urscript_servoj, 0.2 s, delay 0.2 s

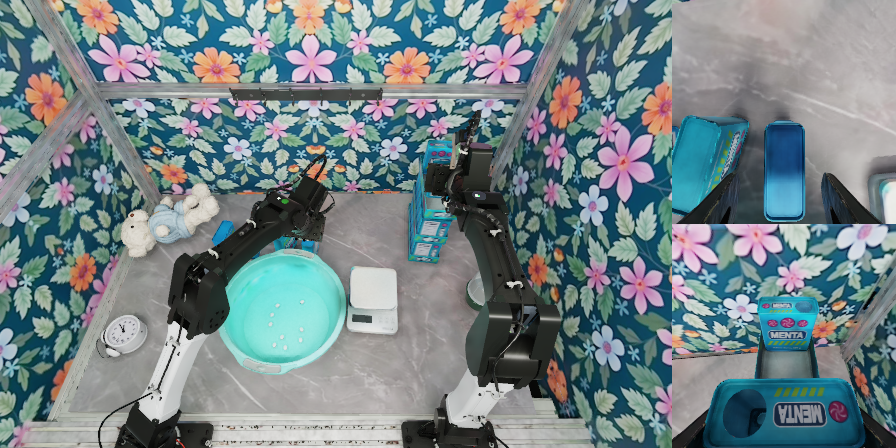R joints -4 97 93 -23 1 1, 520 -341 317, 88 -8 -47, -9 -100 0, 80. L joints -34 137 130 -55 -12 -20, 496 12 124, 49 -9 -87, -19 -98 -1, 59. Camera -112 -61 905, 63 -1 -78, -1 -100 0
servoj([-0.0670, 1.6974, 1.6311, -0.4076, 0.0092, 0.0216]) # right
rq_move(38) # right
servoj([-0.5878, 2.3869, 2.2611, -0.9521, -0.2024, -0.3565]) # left
rq_move(95) # left

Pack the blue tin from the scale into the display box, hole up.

servoj([-0.0748, 1.6978, 1.6495, -0.4009, 0.0135, 0.0274]) # right
rq_move(66) # right
rq_move(93) # left
